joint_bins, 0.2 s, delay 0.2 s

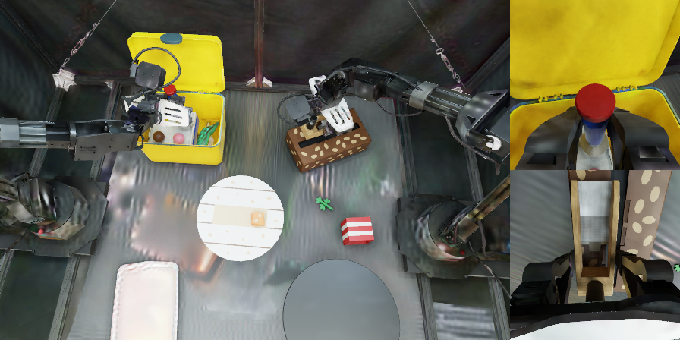R joints -44 10 14 6 62 -71, 264 -170 89, -3 9 -100, -91 -41 -1, 46. L joints 24 -9 45 -105 -44 69, 277 195 160, 80 -19 -56, -19 -98 6, 22. Camera -189 -24 871, 37 2 -93, 6 -100 0

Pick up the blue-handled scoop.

128 128 128 128 129 128 243 127 120 120 114 122 145 26
